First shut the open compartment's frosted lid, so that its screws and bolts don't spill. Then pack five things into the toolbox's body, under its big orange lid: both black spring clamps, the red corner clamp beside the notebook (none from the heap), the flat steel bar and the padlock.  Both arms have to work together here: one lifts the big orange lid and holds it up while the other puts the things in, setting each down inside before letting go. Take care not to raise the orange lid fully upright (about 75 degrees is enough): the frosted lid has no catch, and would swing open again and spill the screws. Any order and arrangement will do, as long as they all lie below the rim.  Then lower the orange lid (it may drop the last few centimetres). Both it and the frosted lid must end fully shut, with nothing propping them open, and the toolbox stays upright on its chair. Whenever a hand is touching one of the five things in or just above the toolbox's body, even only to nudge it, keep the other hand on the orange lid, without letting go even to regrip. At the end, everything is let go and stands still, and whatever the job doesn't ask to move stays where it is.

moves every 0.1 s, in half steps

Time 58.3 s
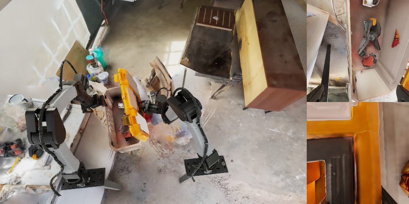C560 R472728379407525528529595509052 L420713365526596507593473526091

L362482379493518519500
L363484382493518519500
L364480385494518520500
L364478389496520521500
L366480388496520521500
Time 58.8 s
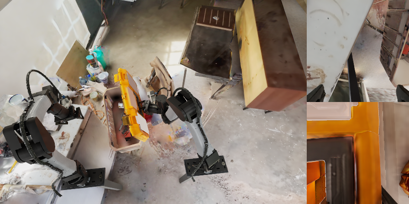C560 R472728379407525528529595509052 L389711346515599503595485526091

L366480388494520520500
L368482389494520520500
L369482392494520520500
L372486395494518520500
L372484403496518521500
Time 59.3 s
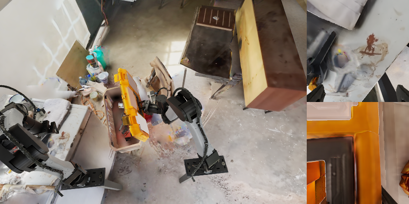C560 R472728379407525528529595509052 L361710325504600499597496525091

L382490419498516521500
L390500434499514520500
L417510448497512514500
L434514457497508510500
L460504477501506507500
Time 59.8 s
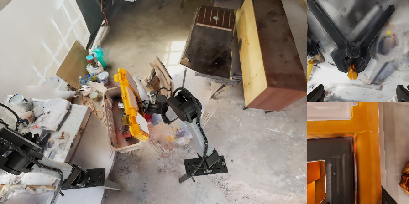C560 R472728379407525528529595509052 L343712311496600497597504523091

L475498492502506505500
L487492503502506505500
L492492503503504504500
L495494502
L495494502
